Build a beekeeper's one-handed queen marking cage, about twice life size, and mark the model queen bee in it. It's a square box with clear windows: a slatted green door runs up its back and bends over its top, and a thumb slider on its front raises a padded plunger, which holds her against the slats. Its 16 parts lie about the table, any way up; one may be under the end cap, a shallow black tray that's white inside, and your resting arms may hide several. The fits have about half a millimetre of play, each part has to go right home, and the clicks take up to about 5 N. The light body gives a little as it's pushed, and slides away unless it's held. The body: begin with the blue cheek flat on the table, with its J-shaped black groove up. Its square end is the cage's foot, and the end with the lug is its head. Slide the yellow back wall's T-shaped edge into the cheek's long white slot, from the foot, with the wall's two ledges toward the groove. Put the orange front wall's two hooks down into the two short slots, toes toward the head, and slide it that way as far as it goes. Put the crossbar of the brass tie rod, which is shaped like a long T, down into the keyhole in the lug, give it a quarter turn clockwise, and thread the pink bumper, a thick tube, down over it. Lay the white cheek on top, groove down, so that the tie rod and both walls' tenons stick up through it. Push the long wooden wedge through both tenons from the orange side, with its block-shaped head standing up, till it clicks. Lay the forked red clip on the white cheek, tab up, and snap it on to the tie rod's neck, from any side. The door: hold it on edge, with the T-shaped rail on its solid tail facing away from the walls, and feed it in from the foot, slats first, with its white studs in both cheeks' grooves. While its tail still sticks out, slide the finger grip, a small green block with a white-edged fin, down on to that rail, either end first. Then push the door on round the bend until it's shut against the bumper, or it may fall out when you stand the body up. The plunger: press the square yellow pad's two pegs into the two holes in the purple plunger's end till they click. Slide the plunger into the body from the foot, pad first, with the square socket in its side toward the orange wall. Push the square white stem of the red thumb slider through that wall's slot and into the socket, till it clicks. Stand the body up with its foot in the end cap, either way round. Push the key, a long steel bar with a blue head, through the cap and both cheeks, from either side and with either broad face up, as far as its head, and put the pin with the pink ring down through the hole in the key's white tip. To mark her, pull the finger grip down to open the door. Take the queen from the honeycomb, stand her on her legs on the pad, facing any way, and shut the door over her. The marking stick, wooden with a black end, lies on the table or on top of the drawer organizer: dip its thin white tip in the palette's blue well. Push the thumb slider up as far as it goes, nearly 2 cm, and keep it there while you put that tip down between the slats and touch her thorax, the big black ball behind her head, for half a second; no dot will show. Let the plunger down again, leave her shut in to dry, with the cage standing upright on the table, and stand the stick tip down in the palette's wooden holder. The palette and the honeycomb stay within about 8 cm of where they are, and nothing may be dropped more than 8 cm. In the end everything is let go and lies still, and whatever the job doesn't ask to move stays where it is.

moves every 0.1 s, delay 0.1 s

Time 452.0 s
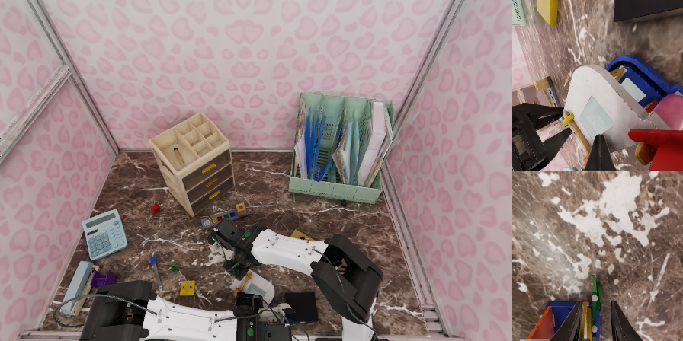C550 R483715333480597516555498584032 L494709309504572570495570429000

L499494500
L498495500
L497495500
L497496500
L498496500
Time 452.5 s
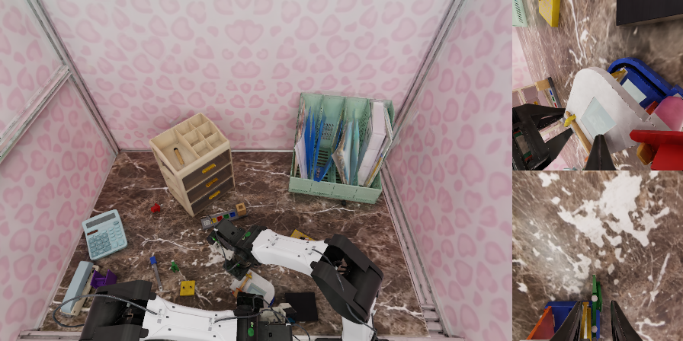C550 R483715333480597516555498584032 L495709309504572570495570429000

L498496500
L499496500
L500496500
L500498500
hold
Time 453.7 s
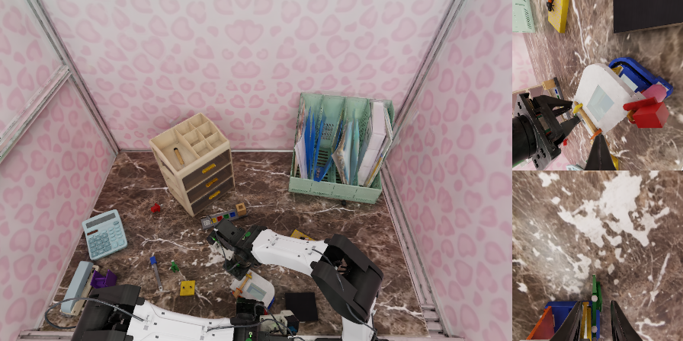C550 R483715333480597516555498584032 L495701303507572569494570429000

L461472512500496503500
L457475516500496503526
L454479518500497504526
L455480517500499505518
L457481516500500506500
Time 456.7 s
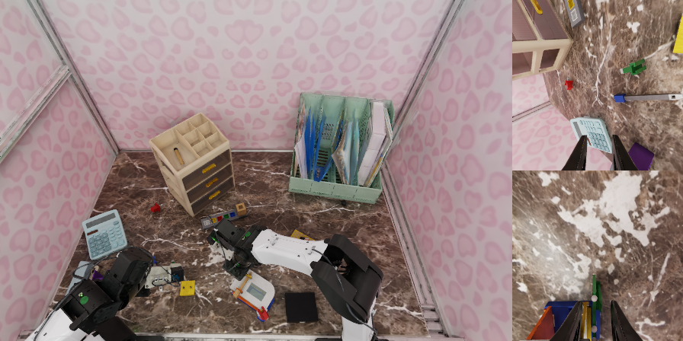C550 R483715333480597516555498584032 L423694328498574568499568426026

L500520514501495494500
L501518513500491493500
L505510513499486490500
L507507512498481488500
L507504510497477487500
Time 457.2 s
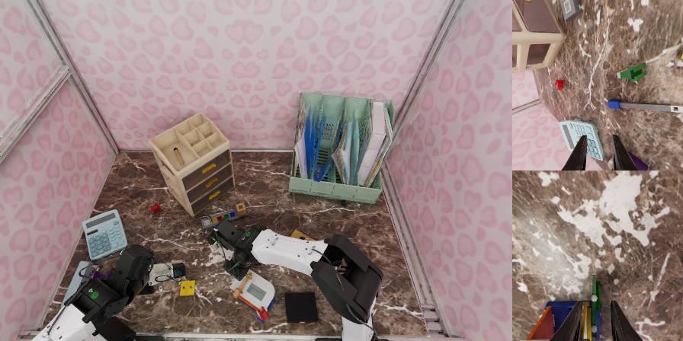C550 R483715333480597516555498584032 L422701330495576564509564424026

L507497511499475487500
L506494511500473487500
L503496509498472487500
L502499506497471488500
L502500505496471489500
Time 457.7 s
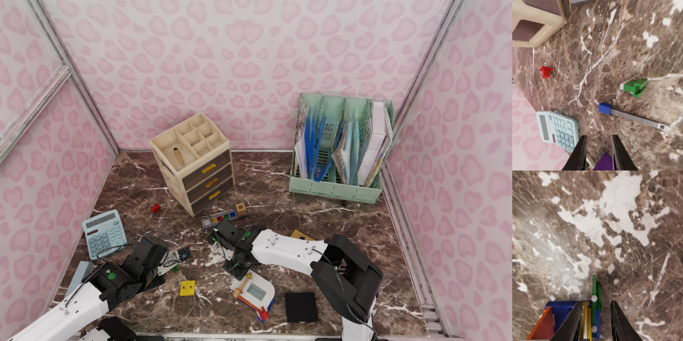C550 R483715333480597516555498584032 L425702332489582556538556426026

L501501505496472489500
L501500505496472489500
L501501504496472489500
L502503503494472489500
L502504502494472489500
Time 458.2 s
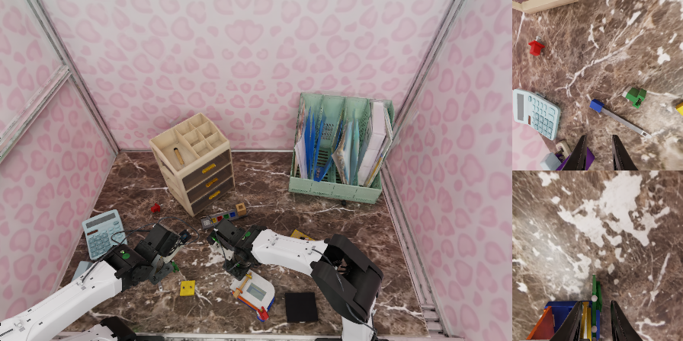C550 R483715333480597516555498584032 L426701334482587546565545439026

L503504502493472489500
L503504501493472489500
L503505501493472489500
L503505500493472489500
L504505500492473489500
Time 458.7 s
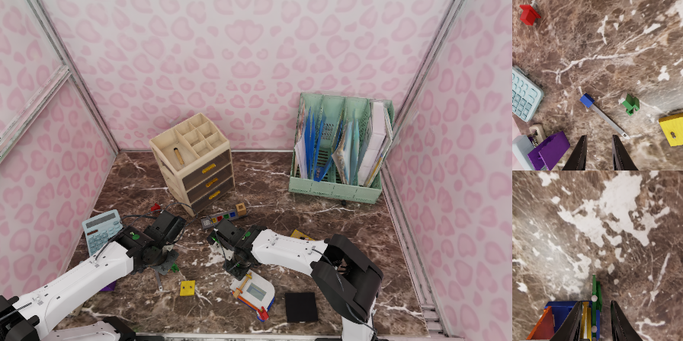C550 R483715333480597516555498584032 L427701335480592533586532461026

L504505500492473489500
L504506500492473489500
L504506500492473489500
L504506499491473489500
L505506500491473489500
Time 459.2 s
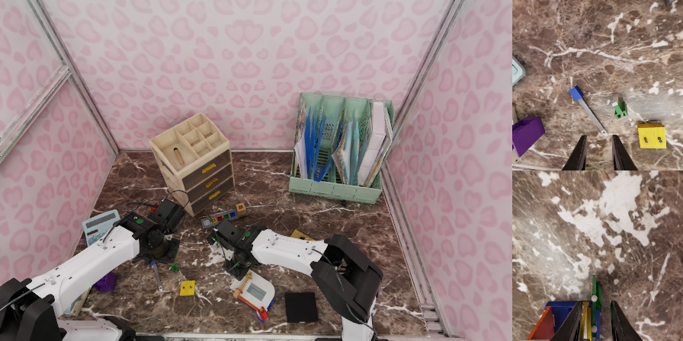C550 R483715333480597516555498584032 L429701336485597520598518488026

L505506499491473490500
L505506499491473490500
L505506499491473490500
L505506499490473490500
L505506499490474490500
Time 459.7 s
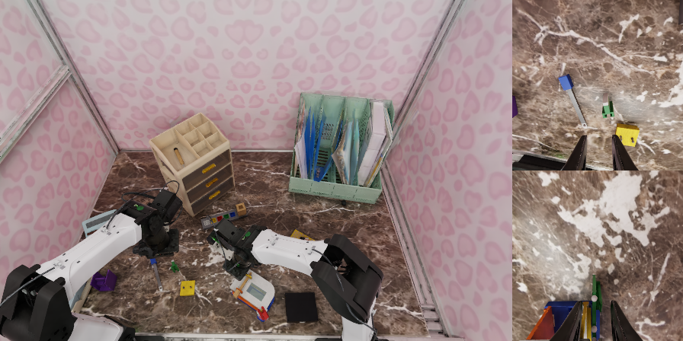C550 R483715333480597516555498584032 L431701337493599508598506518026

L504511498492481492500
L503515497494487495500
L502517497495493497500
L501519498496495499500
L499520498496496499500
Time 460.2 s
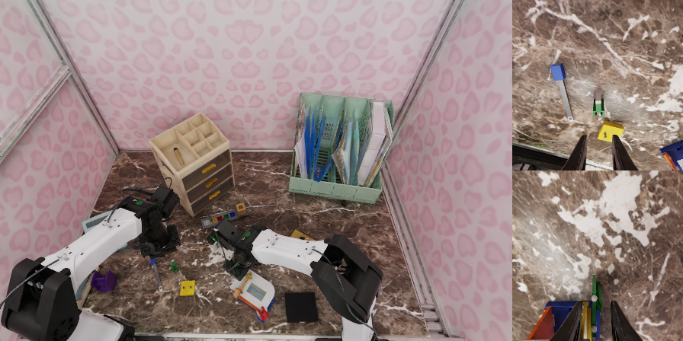C550 R483715333480597516555498584032 L432702337500600503594499535026

L499520499496497500500
L499520499497497500500
L499518499497497500500
L498515498497498500500
L499512499497498500500
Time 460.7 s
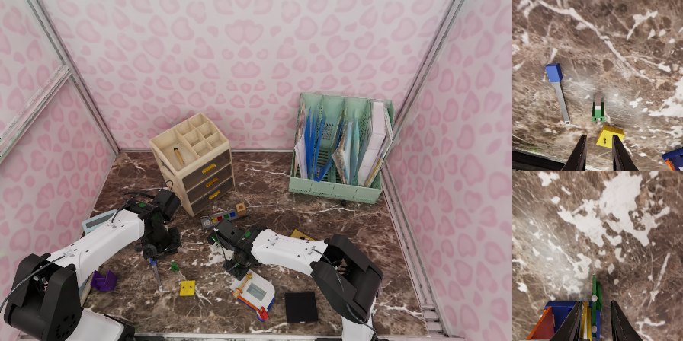C550 R483715333480597516555498584032 L432706337500600502593499537026

L498511498497498500500
L498511498497498500500
L498511497496498500500
L498509497497499500500
L499505499
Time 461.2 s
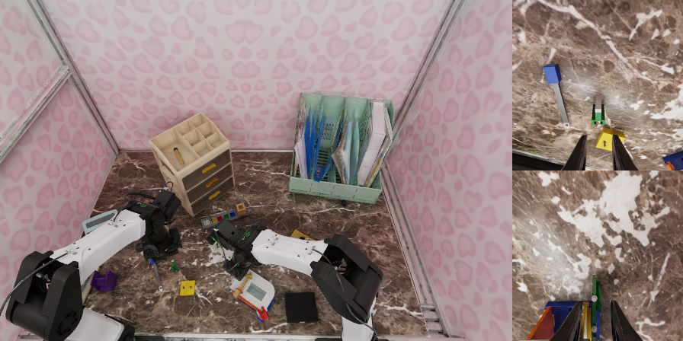C550 R483715333480597516555498584032 L432708337500600500593500538026

L500502500
hold
R503482496
R507463492500499500500
R512458487507496500500
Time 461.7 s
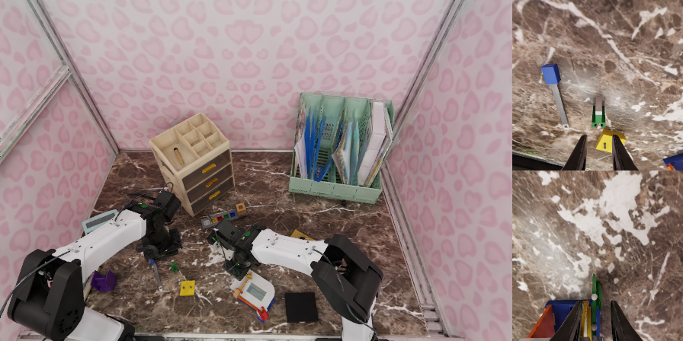C550 R483714332481597515555498584032 L432709337500600500593500538026

R516458484514494501500
R520468479520491501500
R523481478522490498500
R523487483525490498500
R519486488527490500500
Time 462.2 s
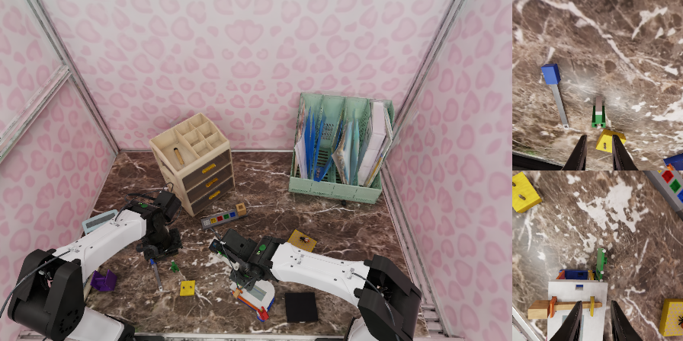C550 R489702324478593529546484587032 L432709337500600500593500538026

R518486490528491502468
R516486491528491503468
R516490491528491503488
R516494491529492503500
R515497492527493503500
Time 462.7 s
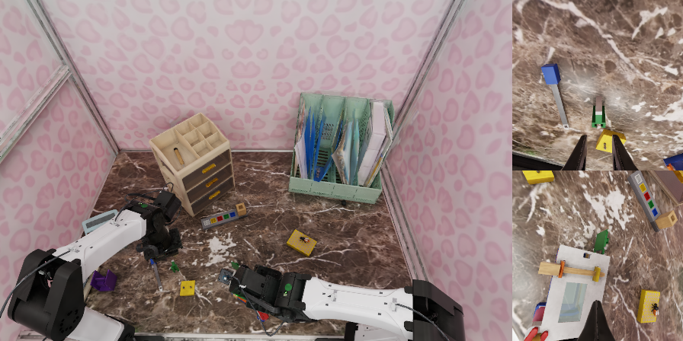C550 R497700315473581551532457585000 L432709337500600500593500538026

R513497494525494503500
R510495498522496504500
R505493501516499505500
R504494502513500505500
R504495501512499505500
